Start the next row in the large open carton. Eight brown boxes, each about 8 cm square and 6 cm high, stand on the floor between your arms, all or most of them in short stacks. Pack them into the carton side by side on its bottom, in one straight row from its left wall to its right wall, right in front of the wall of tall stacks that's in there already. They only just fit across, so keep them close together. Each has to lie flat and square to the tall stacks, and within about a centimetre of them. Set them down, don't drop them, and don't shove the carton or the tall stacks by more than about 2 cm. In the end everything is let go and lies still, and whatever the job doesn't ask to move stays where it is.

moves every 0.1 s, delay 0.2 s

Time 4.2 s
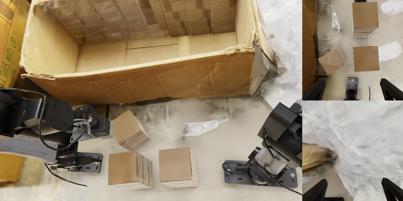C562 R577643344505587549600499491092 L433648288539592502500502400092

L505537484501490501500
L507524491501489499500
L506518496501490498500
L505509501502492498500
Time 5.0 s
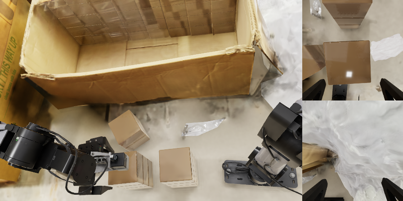C562 R577643344505587549600499491092 L433667275532595501502501400092

L499502508503496500500
L499502507503497500500
L499501505502497501500
L499500503
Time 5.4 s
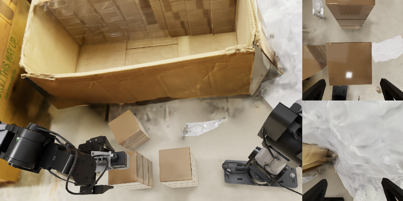C562 R577643344505587549600499491092 L433667276533594503504502400092

L499500502
hold
hold
hold
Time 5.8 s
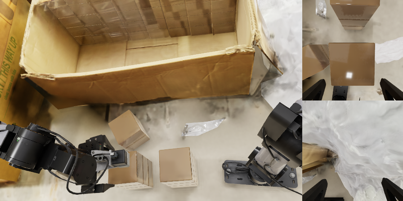C562 R577643344505587549600499491092 L433668277533594505506503400092

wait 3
L498499500
L498499500
hold
hold
L499502500
L499505501500499499500
L499507501
L498510501
L499509501
L501506501
L503503500499499497500
L504502500499499497500
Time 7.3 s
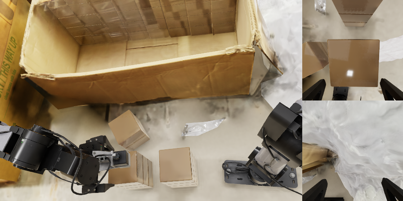C562 R577643344505587549600499491092 L432670277530595506507504400092

L504502500499499497500
L504502499499499496500
L504501499499500496500
L504500499499500497500
L504499500
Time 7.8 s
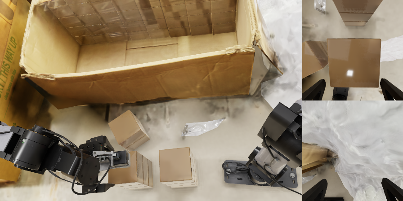C562 R577643344505587549600499491092 L432671278530595506507504400092

L503500499
hold
hold
hold
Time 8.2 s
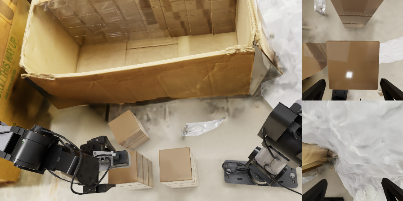C562 R577643344505587549600499491092 L433671277532595505507503400092

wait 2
L499502501
L499504500
L499506500
L500508500
L501510500
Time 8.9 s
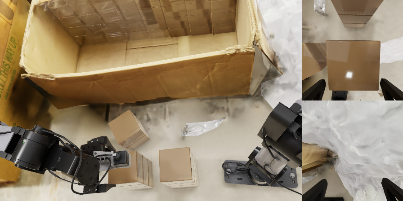C562 R577643344505587549600499491092 L432672277532595505507503400092

L502512500
L502513499
L503514499
L503509499
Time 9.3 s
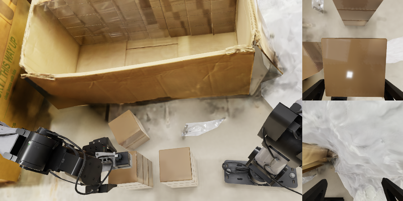C562 R577643344505587549600499491092 L432676278531595506507504400092

L504503499
L504499498
L503498499
L501499499
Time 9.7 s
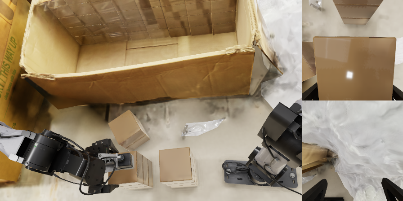C562 R577643344505587549600499491092 L432679278531595506507504400092

hold
hold
R485492490509492493500 L501499500500500499472
R469485480519485487500 L501499500500500500472
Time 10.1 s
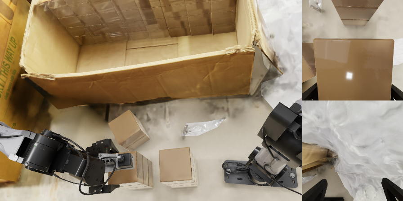C562 R577643344505587549600499491092 L432679277532595505507503400092

R444475470521472486500 L500500500500500500486
R429461468521463486500 L500500500500500500487
R419468475518455490500 L500500500500500500487
R409488475511451496500 L500500500500500500487
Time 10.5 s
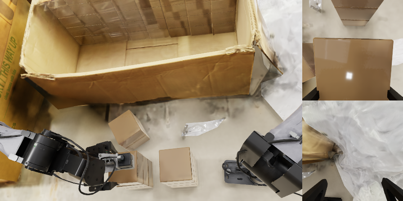C562 R567642336506581558599489504092 L432679277532595505507503400078

R402498475509452502500 L500479500500500498490
R398499473510454505500 L500458500500500497490
R399498469505460509500 L497431510499494494490
R401497468498464511500 L491418520500489492490
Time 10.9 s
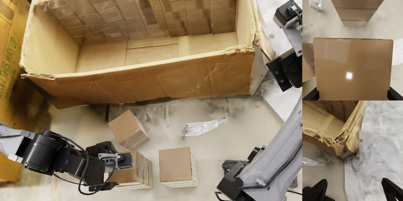C562 R542637330485574566587477545092 L433677277533594505507503400078

R410502462490469510500 L478427541502479494490
R424510458485475506500 L467439559503470496490
R442520453485481498500 L459448570504463496490
R453524450488484494500 L457450572505462495490
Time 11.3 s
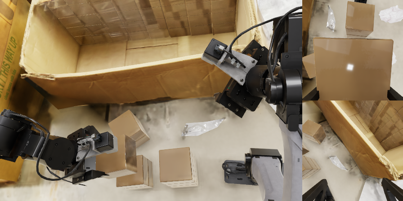C562 R508637318449572548553483583092 L434650283547588507519497402078

R463529447491485490500 L454457572507462495490
R469531447493486489500 L453463573508463496490
R472535450495488488500 L449476573508466502490
R471538454497489487500 L449483571506470506490
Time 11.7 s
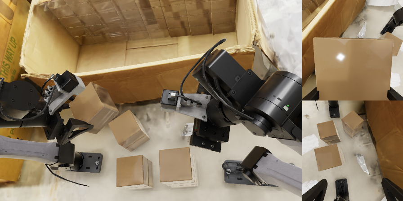C562 R490646296444582514517494598092 L425633308547582532560496420078

R475543470499494488500 L452491567502476507490
R479545482500498490500 L458496566499480506490
R487536495501503493500 L463500568498482504490
R491526500502504495500 L466498572499482500490
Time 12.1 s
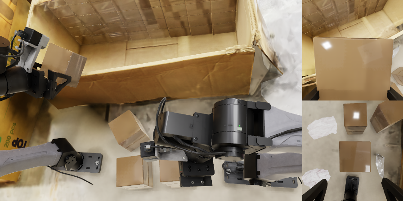C562 R482661279459591498494500600092 L405628335523580556590503457078

R492511502502503499500 L469505574500483498490
R494505503 L469514575499484497490
R496500503 L477534565496489497490
R498499502 L483551558495493497490
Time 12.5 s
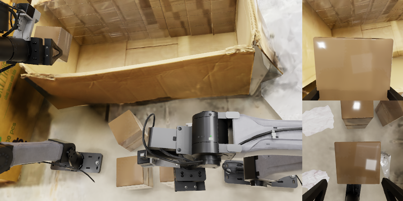C562 R480670278467594498496500600092 L391633358503586552599506484078

R499500502 L490568548493498497490
R499500502 L493576544491501497490
L494574547493503497490
L494572551496503497490
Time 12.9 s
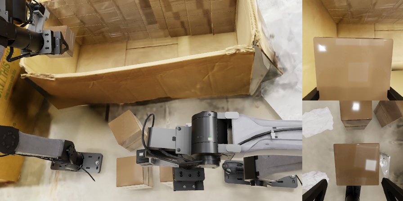C562 R480670279466594499497500600092 L384652373496591540600506495078

L495562549499503497490
L496554546501503497490
L498538539503503497490
L499528531504503497490
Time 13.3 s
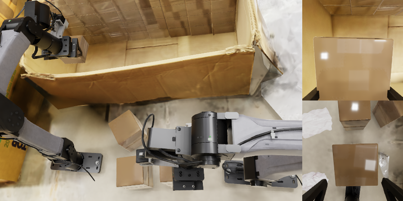C562 R479670279466594500497499600092 L381676384496595530600506494078

L500517520503502497490
L501510513502502497490
L502507508501502497490
L502507505500502497490
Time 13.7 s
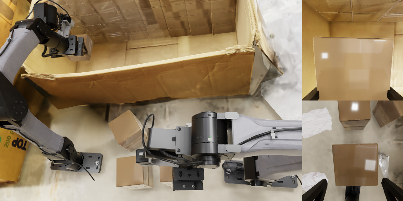C562 R479670279466594500498499600092 L380684392496594533600506494078

L502508504499502497490
L502508503498502497490
L502508502498501497490
L502504501
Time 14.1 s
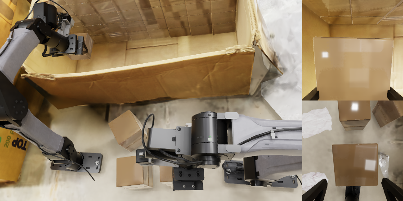C562 R479670279466594500498499600092 L380684393497594534600505493078

L501500501
L501498501
L500498501
hold
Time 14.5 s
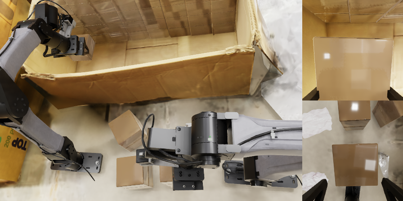C562 R479670279466594500498499600092 L381686393500595532600503492078

L500498501
L499498501
hold
hold
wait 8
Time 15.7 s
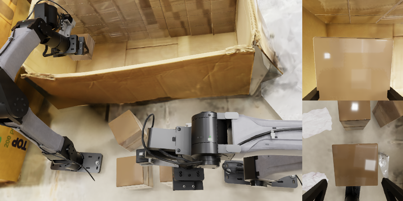C562 R479670279466594500498499600092 L381685394500595532600503492078

hold
R502504502500498500500 L500511503
R504507504500497500500 L500521506
R503509504500497500500 L501536512
R501507503 L501547515
R498504500499498502500 L501551514
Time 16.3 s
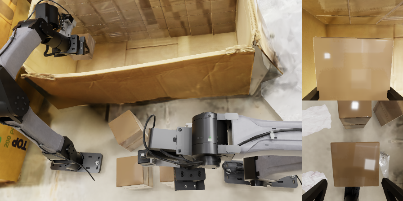C562 R481672280467594501496498600092 L381687395500595533600503492078

R498502500 L501548513
R498500500 L502535511
R498499499 L502525509
R499499499 L502518505
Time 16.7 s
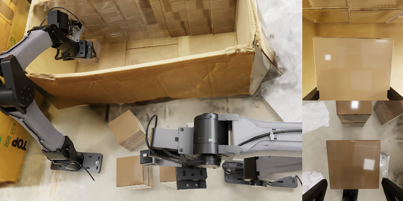C562 R481674280467594501495497600092 L381702399500595530600502492078

R499499499 L502516501
L502515497
R499499498 L502514495
R499499498 L502513494499500501515
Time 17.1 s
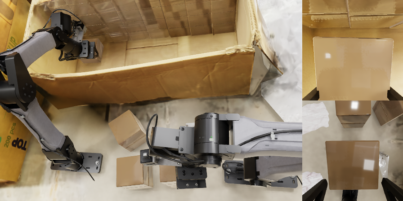C562 R481674281466594501495497600092 L381705402500594533600503492078

L502512494499500501515
L502512493498500501511
L502511493
L501509493
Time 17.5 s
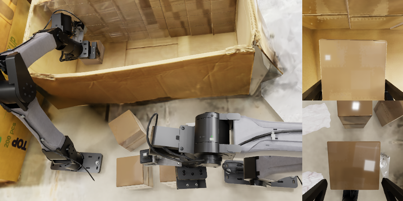C562 R481674280466594500495498600092 L381706402500594534600503492091

L501506496
L500505497
L500503499
L500494496
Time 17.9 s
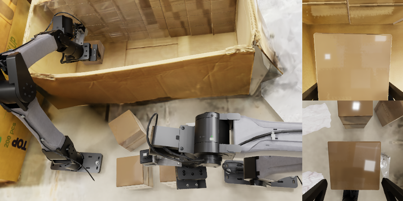C562 R480674280465594499494499600092 L381708401500594533600503492092

L500486493
L500480487
L500475480
L499474475
L499475474
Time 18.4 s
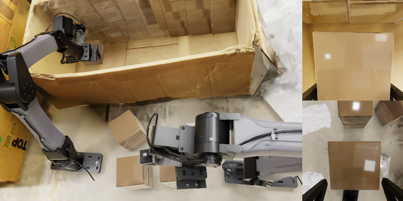C562 R480674280465594499494499600092 L381708400500595533600503492092

L499481481
L499487486
L499489490
L499490490
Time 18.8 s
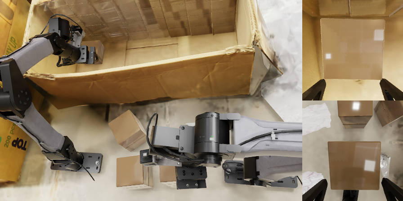C562 R480674280465594499494499600092 L381704395500594533600503492092

L500489491
L500489491
L499489493
L499492496
L500497497
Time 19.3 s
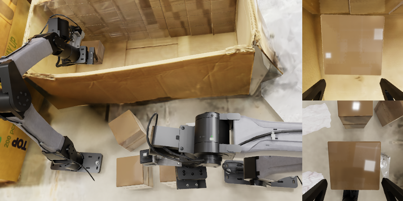C562 R480674280465594499494499600092 L381702394500595532600503492092

hold
hold
hold
hold
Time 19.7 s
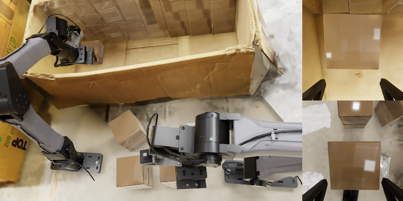C562 R480674280465594499494499600092 L381701393500595532600503492092

R500502500 L500505501501500500460
R500504500 L500511502501500500460
R500506500 L500516503501500500470
R501509500 L500517508503500500490
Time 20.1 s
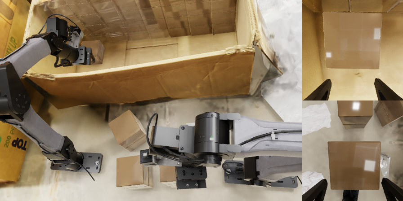C562 R480674280465594499494499600092 L380702392500595531600503492063

R502512500 L500516512504500500495
R502513500 L500517513503500500500
R501513500 L500514518504500499500
R501514500 L501513523505500499500
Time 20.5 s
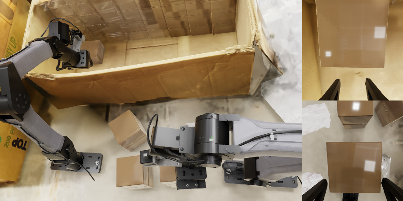C562 R480675280465594499494499600092 L380705391500595531600503492043

R501514500 L501511527506500499500
R501513500 L502508532508501499500
R500510500 L502504535509500499500
R500509500 L503500537510500499500
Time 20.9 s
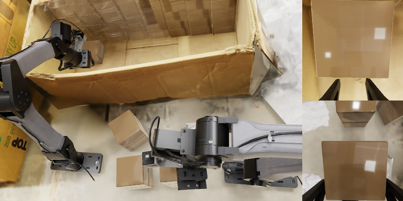C562 R480679280466594499494499600092 L380708393500595532600503492043

R501507500 L503498535510500499500
R502506500 L502498530509500499500
R502504500 L502500525507500499500
R502504500 L502500522506500499500
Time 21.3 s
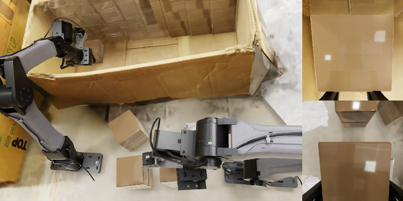C562 R480680280465594499494499600092 L381708397500594535600503492043

R502505500 L502500521505500499500
R502504500 L502500521505500499500
R502502500 L502500520505500499500
L502500516505500499500
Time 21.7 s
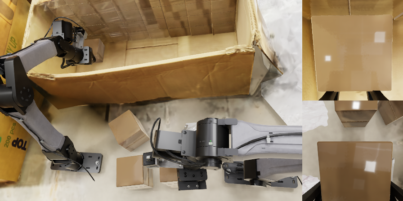C562 R480681280465594499494499600092 L381708399500593537600503492043

L501499510503500499500
L501499506
L501499504
hold
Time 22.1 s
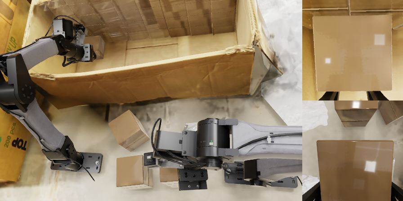C562 R481681280465594499494499600092 L381709403500592540600503493043

hold
hold
R500501500500500500472 L503484489497500500500
R500501500500500500472 L505466479495500500500
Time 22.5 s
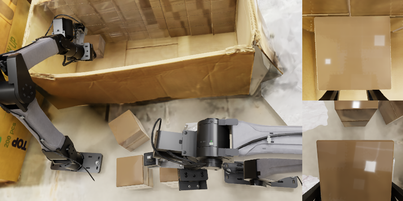C562 R481681280465594499494499600092 L381708404500591541600503493043

R500500500500500500485 L506443465494500500500
R500500500500500499487 L506422452494501501500
R500500500500500499487 L505411445496500501540
R500500500500500500487 L504412440495500501540
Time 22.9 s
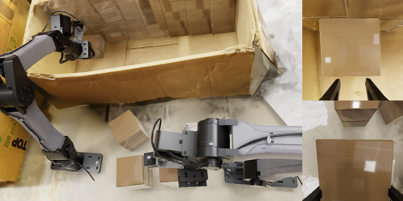C562 R480681280465594499494499600078 L382700401500592539600503493043

R500481500 L504421436495500500530
R500462500 L505428434495500500510
R501436507500505500490 L506429435500500500505
R504421514500510500490 L508426438504500501500
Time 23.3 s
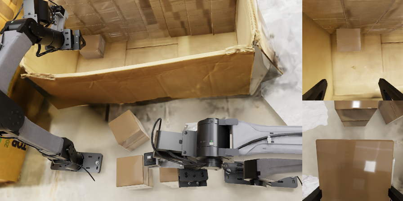C562 R481680280465594499494499600078 L383670391501589545600503493089

R513426529501523502490 L515430434506504501500
R521436540500533503490 L522436430505508501500
R527448548501540504490 L532460420499515503500
R525451553501544505490 L538479415493520504500
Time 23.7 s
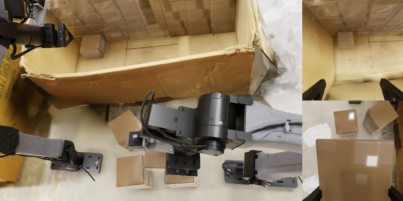C562 R478654286457590505508498600078 L388644377505583555599502489092

R522457558503545506490 L541499411488525506500
R521462563504546506490 L540507411486526508500
R521471568504546504490 L538511412489527507500
R521478572504546502490 L535510414492526506500
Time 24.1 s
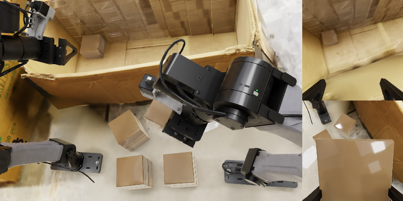C562 R485637303455585527551500586078 L405634354519583552593502463092

R521486577503545500490 L528523421491524508500
R522491579503545499490 L523539428487522513500
R522496581503545498490 L514564446488518516500
R523496582504545499490 L508578460491516514500
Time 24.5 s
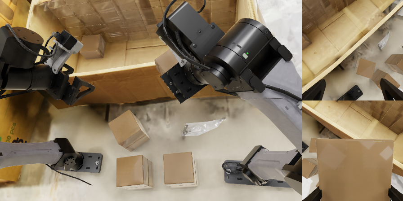C562 R491632326472585546585499553078 L423635327534587536572501430092

R522511580504541500490 L503584474496512510500
R522526577503537501490 L506576483500511502500
R518546562499527501490 L509563491502508497500
R513560553496518501490 L509555497502505495500
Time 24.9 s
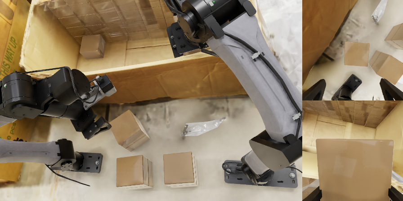C562 R498636350496586550599497513078 L426662312522596519556504417092

R508570546494510501490 L508540501502503495500
R503573544493505503490 L506530501502502495500
R500570545495501504490 L504515500502502496500
R499568546497499504490 L500508499502502497500
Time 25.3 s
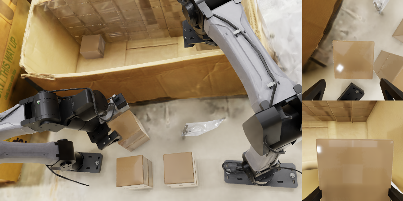C562 R505657363508591540600495492078 L428680311523596518552504415092

R499558544499498504490 L497503498502502498500
R499550542501497503490 L494504498
R498535535502497503490 L492505497
R498527528503497502490 L492506497
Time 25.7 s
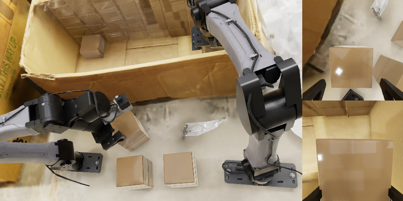C562 R508679373508594532599495490078 L430681311527594519552503415092

R497515519503498502490 L493505497
R496509512502498501490 L495503499
R496506508 L496502499
R497507505 L497501500
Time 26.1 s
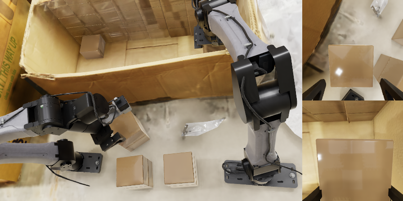C562 R509686380506594534600497491078 L429682310527594519551502414092

R497507504 L498501500
R497507504
R498507503
R498504502
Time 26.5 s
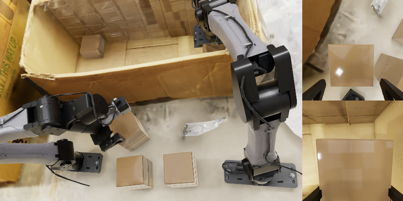C562 R508687381505594535600497491078 L429682310528594519551503414092

hold
hold
hold
R500507505 L496503499
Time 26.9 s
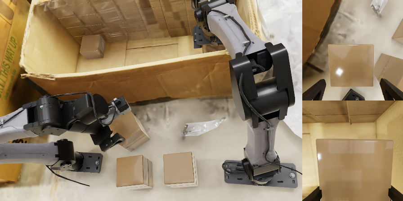C562 R508688382505594534600497492078 L429682310527594519551503414092

R501516510 L493507499
R501530515 L494508499
R502541517 L497507500
R503544516 L501504501
R502540516 L503502502
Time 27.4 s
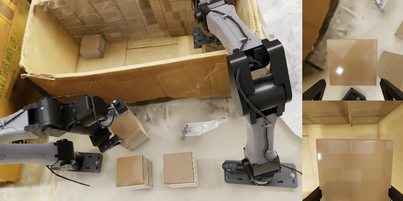C562 R508694385505594534600497492078 L426685310526595519551503414092

R501528514 L505499503
R501519512503500501490 L506498503501499497500
R501511509 L506498503501499497500
R501509505 L506498503501499497500
